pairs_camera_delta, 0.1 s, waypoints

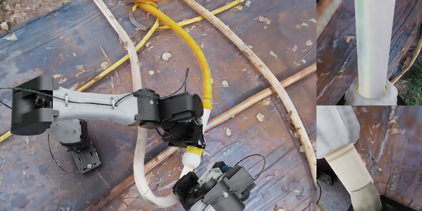R 60 223 821, -34 7 94, 58 80 15, 25. L 106 112 878, 56 53 64, 77 -5 -63, 46. Camera 1003, 0 -29 -96

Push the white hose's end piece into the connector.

R: position x=+4 y=-6 z=-2 rotation rx=-1.4 ry=+0.2 rz=-0.8 grip=-25 | L: position x=+1 y=-1 z=-1 rotation rx=+0.1 ry=+0.0 rz=-0.1 grip=-46
